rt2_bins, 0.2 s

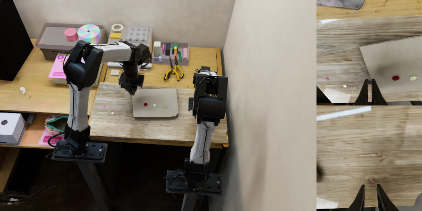R 297 -192 29, 0 -1 -100, 20 -98 0, 23. L 320 119 57, -3 1 -100, 14 -99 -2, 9. Camera -445 -221 1056, 58 17 -80, 28 -96 0

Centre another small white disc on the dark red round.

0 128 128 128 128 128 128 190 120 100 120 128 127 127 253
